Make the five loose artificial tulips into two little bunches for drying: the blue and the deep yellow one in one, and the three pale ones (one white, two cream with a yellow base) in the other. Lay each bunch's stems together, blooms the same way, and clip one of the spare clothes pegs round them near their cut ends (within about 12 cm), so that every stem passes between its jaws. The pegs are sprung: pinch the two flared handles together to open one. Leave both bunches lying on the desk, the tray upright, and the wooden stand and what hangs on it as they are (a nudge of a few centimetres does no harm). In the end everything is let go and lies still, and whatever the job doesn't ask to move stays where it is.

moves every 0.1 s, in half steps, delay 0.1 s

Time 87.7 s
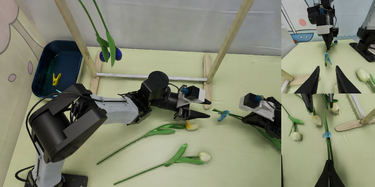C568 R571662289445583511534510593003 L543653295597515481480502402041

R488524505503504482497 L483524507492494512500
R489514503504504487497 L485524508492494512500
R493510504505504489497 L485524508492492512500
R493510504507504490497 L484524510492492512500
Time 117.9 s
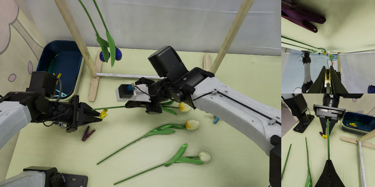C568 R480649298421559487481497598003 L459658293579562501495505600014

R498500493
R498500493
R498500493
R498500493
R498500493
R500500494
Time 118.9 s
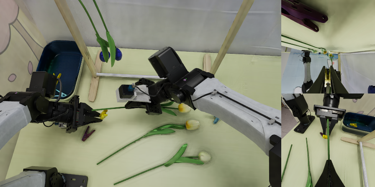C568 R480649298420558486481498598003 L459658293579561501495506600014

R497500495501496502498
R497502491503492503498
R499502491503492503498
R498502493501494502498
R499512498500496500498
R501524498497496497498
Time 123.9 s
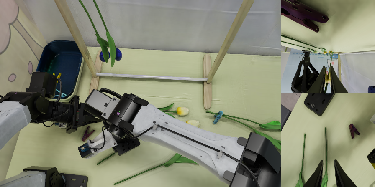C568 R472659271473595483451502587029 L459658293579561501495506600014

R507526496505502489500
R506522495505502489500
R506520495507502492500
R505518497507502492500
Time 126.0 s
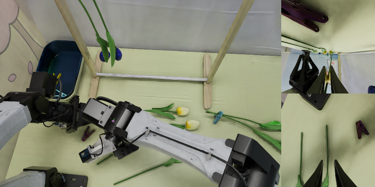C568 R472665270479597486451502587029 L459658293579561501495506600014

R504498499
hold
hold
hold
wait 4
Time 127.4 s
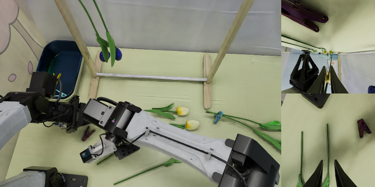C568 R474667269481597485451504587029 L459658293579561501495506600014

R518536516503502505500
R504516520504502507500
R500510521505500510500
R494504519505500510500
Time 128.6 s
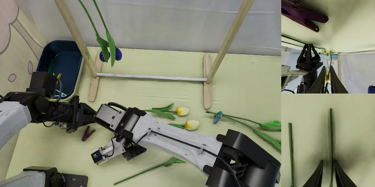C568 R477677270481597485452504588029 L459658293579561501495506600014

R500506513
R502506513503500505471
R502506513503500505471
R505506510501500502489
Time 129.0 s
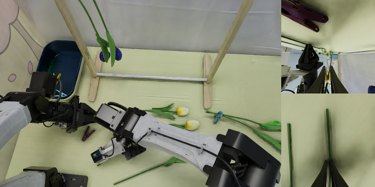C568 R477677270480597485452503588003 L459658293579561501495506600014

R506506508
R506506508
R506504508
R506506508
R506506508
R506506508
R506506508
R506506508
R506506508
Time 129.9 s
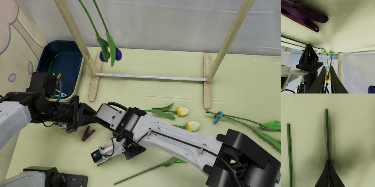C568 R477677270480597486452503588003 L459658293579561501495506600014

R506504508
R506504508
R506470508
R506434508
R507402511
R502374513502502507498
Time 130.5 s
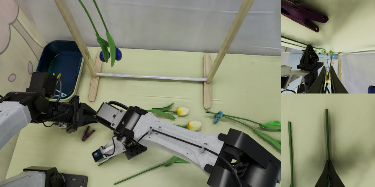C568 R478674271482597485453505588003 L459658293579561501495506600014

R508370521502508515498
R521380527498516520498
R529398536492524525498
R525408541491528531498
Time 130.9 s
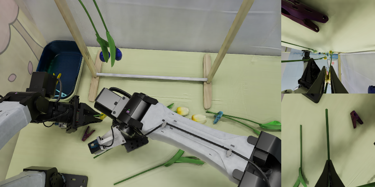C568 R480658277473596488458500591003 L459658293579561501495506600014

R522416538488532534498
R517422534489532536498
R505426539490532541498
R495428544492534541498
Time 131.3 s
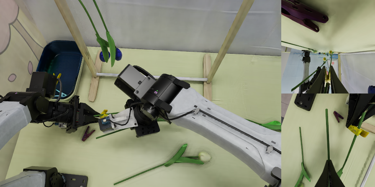C568 R486649284459591490475500597003 L459658293579561501495506600014

R483440549492532539498
R476450545493528536498
R475460534495520530498
R473474519497512524498
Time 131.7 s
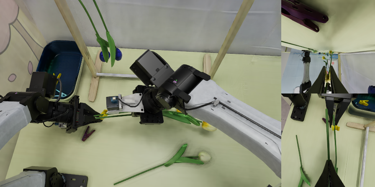C568 R485645292447585494491501600003 L459658293579561501495506600014

R472482510499506518498
R474488504500502515498
R475490505500502513498
R476498503501502511498
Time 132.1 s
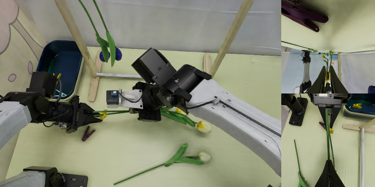C568 R483645293443582496494501600003 L459658293579561501495506600014

R477504501499500510498
R475506501500500508498
R477502501500498508498
R480500498498498508498
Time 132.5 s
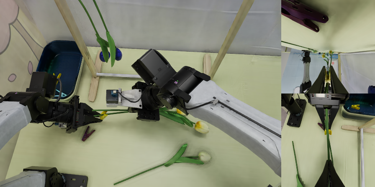C568 R482646294442581497495500600003 L459658293579561501495506600014

R482500497498498506498
R483498495498498506498
R483498495498498506498
R483498495498498506498
R485498495498498506498
R485500493496498505498
R485500493
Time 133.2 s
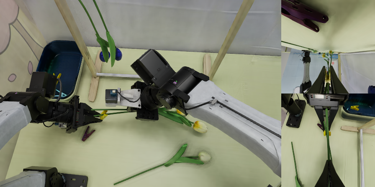C568 R482646294441581498496500600003 L459658293579561501495506600014

R485498493496498505498
R485498493
R485498493
R485498493498498506498
R485498493
R487500496
R489498496
R489498496
R489498496
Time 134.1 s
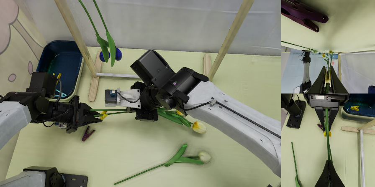C568 R481646294441580497496500600003 L459658293579561501495506600014

R489498496
R489498496
R489498496
R489498496
R490498497
R494498498
R496496499
R498498499
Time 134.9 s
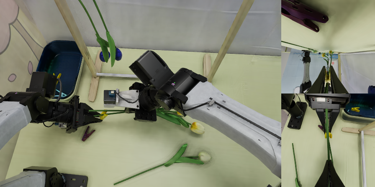C568 R480646294440580497495500600003 L459658293579561501495506600014

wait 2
R500500500498498501498
R501504502
R501504502
R503502503
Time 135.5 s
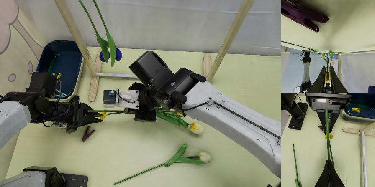C568 R480647293439579495494502600003 L459658293579561501495506600014

R505508506498500499498
R505518506497500497498
R505526506495500494498
R505528506495500494498
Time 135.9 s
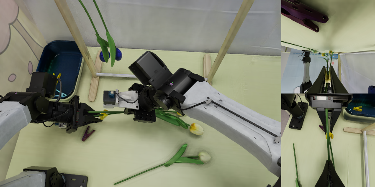C568 R480649293440580493494504600003 L459658293579561501495506600014

R506522506
R506518506499500498498
R506516506499500498498
R505520506497500497498
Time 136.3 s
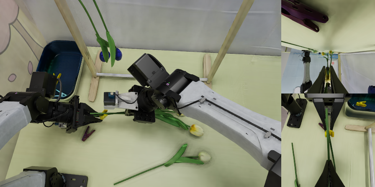C568 R480652293442581492494506600003 L459658293579561501495506600014

R506520506
R507514504
R507506504
R507504504
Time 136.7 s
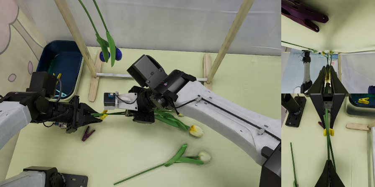C568 R479654293442581491494507600003 L459658292579561501495506600014

R507502504
R507502504
R507502504
R507502504
R507502504
R506502502
R506502502
R504504501
R504502501
R504502501
R504502501
R504502501
R504502501
R504502501
R504502501
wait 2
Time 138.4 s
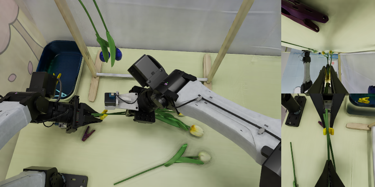C568 R480655293442581491494507600003 L459658292579561501495506600014

hold
hold
R500500500499500498514
R500500500499500498510
R500500500501500498506
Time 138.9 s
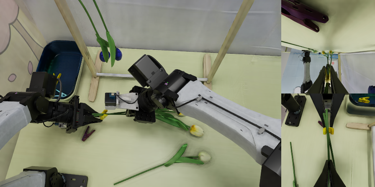C568 R480655293443582490494507600014 L459658292579561501495506600014

R499496502
R498494501
R498494501
R497494503
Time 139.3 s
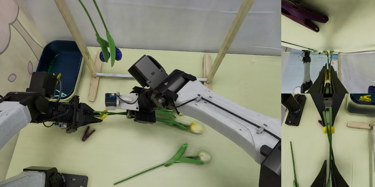C568 R480655293443582490494508600012 L459658292579561501495506600014

R505466504
R511438504
R524404505
R534378506
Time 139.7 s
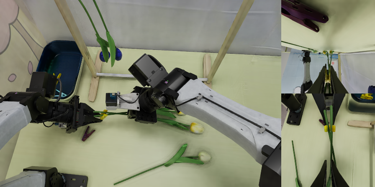C568 R482652293445583489494509599012 L459658293579561501495506600014

R534406471507494498512
R529442434509486492512
R519472432507486490507
R513504424507486483507
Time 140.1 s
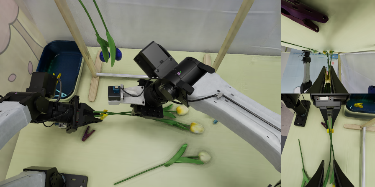C568 R486642289446583489490507599023 L459658293579561501495506600014

R512518428510488480506
R511522424513488479500
R509516423517486480500
R510512426519488481500
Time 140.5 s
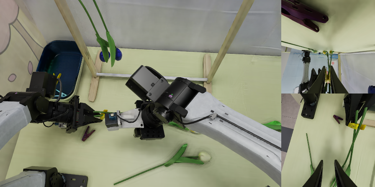C568 R487649275457589484482508598029 L459658293579561501495506600014

R511514430517490480500
R512518433517488480500
R514520435516488482500
R516520442517488484500
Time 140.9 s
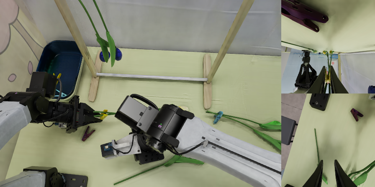C568 R488655262469594484472507596029 L459658293579561501495506600014

R512508462516492490500
R505504476514496496500
R502506486513500500500
R500508485513500500500
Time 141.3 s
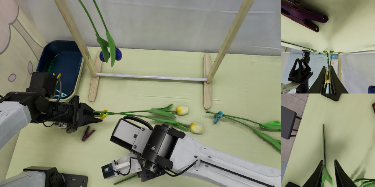C568 R490660255476596485467507594029 L459658293579561501495506600014

R498506487510500501500
R495498490511500504500
R495498494510502503500
R495496494510502503500
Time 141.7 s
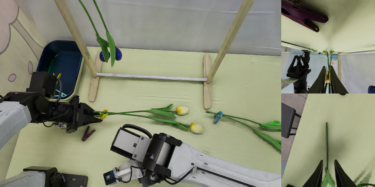C568 R491664252478597486466506594029 L459658293579561501495506600014

R495496494510500503500
R495498494510500503500
R497496495508500502500
R496492499508502502500
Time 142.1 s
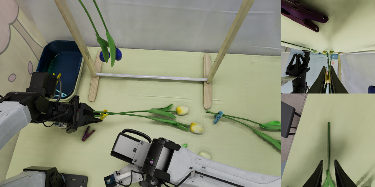C568 R491666251479597486465506593029 L459658293579561501495506600014

R496488501508502502500
R496488501508502502500
R498488501508502502500
R498488501508502502500
R497488503508502502500
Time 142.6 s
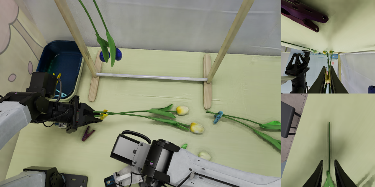C568 R490666250479597487465505593029 L459658293579561501495506600014

R497486503508502502500
R498486501508502502500
R498486501508502502500
R498486501506502502500
R498486501506502502500
R498486501506502502500
R498486501506502502500
R497486503506502502500
R497486503506502502500
R498486501506502502500
R498486501506502502500
R498486501506502502500
R498486501505500504500
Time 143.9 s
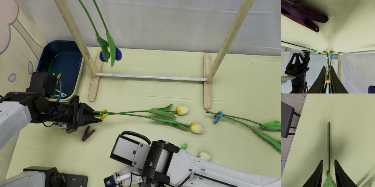C568 R490666250479597487465505594029 L459658293579561501495506600014

R497486503505500504500
R497486503505500504500
R499486504505500504500
R497486503505500504500
R497486503505500504500
R497486503505500504500
R506508506505500504500
R516526509505500504500
R522538511
R515534513505500504500
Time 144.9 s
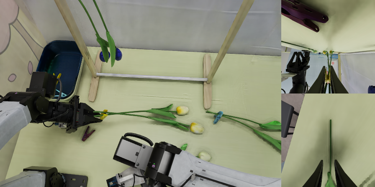C568 R494671249480597487465506594029 L459658293579561501495506600014

R501514517506500506500
R493510515506500506500
R494510513506500506500
R500516513
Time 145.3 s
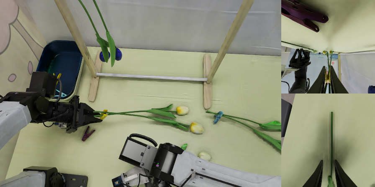C568 R494674250478597488465504594029 L459658293579561501495506600014

R503518511
R500518513
R500520513
R503522511
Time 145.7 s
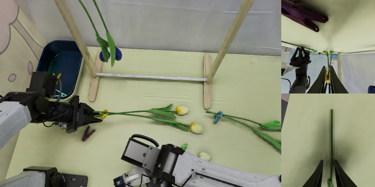C568 R494676251477597489465503594029 L459658293579561501495506600014

R503520509
R503516509
R503512509
R504512507
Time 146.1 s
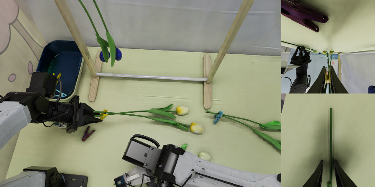C568 R494677251476596489465502594029 L459658293579561501495506600014

R504512507
R505512506501500496470
R506512506501500496470
R506512508501500496489
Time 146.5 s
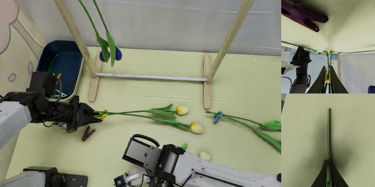C568 R494677251476596489465502594003 L459658293579561501495506600014

R506512506
R506512506
R506512506
R505512506
R505512506
R506512506
R505512506
R505512506
R505512506
R505512506
R505512506
R506472506
R506434508
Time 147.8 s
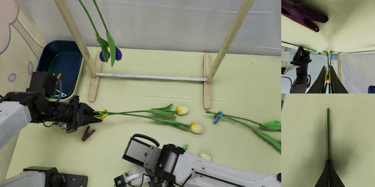C568 R494677251476596489465502594003 L459658293579561501495506600014

R502402513501504498498
R497380516501504504498
R495386530501514517498
R495404543499520523498
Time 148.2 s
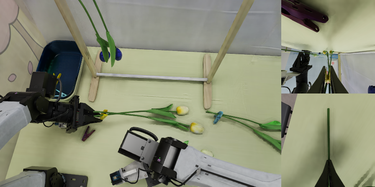C568 R493664255474596491468500595003 L459658293579561501495506600014

R490418560497528530498
R476414570495532536498
R460400584497534545498
R449386591497534549498
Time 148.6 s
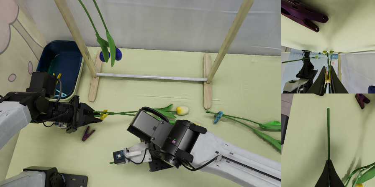C568 R494657267464593494484500599003 L459658293579561501495506600014

R443390589499532552498
R447402578499530552498
R458428550500522542498
R455444543499518537498
